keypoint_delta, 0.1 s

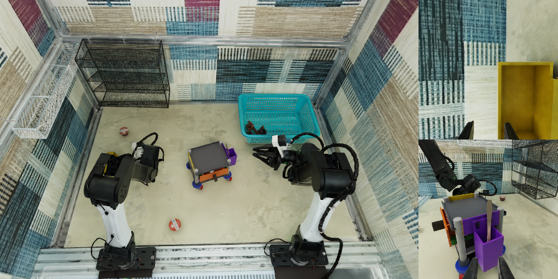R 193 817 513, -99 -2 17, 17 1 99, 20. L -375 907 513, -92 22 33, 23 97 -2, 28. Camera 982, 1 82 57, 100 -1 0

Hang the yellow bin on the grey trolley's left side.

R500500500499500495501501504 L490511505501498503502507501
